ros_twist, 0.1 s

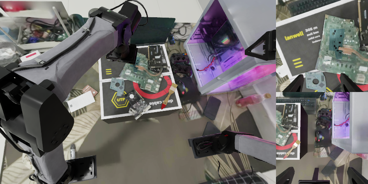R 268 -356 302, 44 -1 -90, 0 -100 1, 92. L 412 44 108, 28 -9 -95, -28 -96 1, 64. Camera 91 65 565, 33 -12 -94, -15 -99 7

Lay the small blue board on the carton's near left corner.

right_twist: {linear: {x: 0.000, y: 0.000, z: 0.000}, angular: {x: 0.00, y: 0.00, z: 0.00}}
right_gripper: {position: 0.092}
left_twist: {linear: {x: 0.093, y: -0.099, z: -0.135}, angular: {x: -0.01, y: 0.00, z: -0.03}}
left_gripper: {position: 0.064}
